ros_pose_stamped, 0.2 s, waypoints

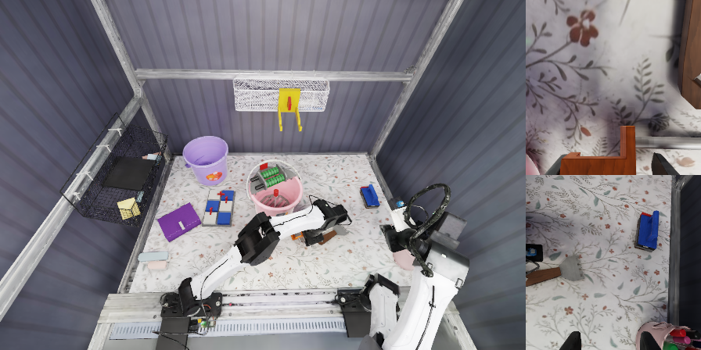R 164 -342 254, 72 -5 -69, 17 -95 25, 41. L 246 -117 31, 23 14 -96, -91 -31 -26, 58. Camera -141 71 878, 64 -2 -76, -2 -100 1
right_pose: {position: {x: 0.1640, y: -0.3418, z: 0.2538}, orientation: {x: 0.911, y: 0.129, z: 0.383, w: 0.080}}
right_gripper: {position: 0.0409}
left_pose: {position: {x: 0.2462, y: -0.1169, z: 0.0315}, orientation: {x: -0.809, y: 0.572, z: -0.056, w: 0.124}}
left_gripper: {position: 0.0575}

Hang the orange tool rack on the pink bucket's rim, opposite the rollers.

right_pose: {position: {x: 0.1641, y: -0.3418, z: 0.2538}, orientation: {x: 0.911, y: 0.129, z: 0.384, w: 0.080}}
right_gripper: {position: 0.0407}
left_pose: {position: {x: 0.2555, y: -0.1176, z: 0.0395}, orientation: {x: -0.810, y: 0.570, z: -0.069, w: 0.120}}
left_gripper: {position: 0.0582}
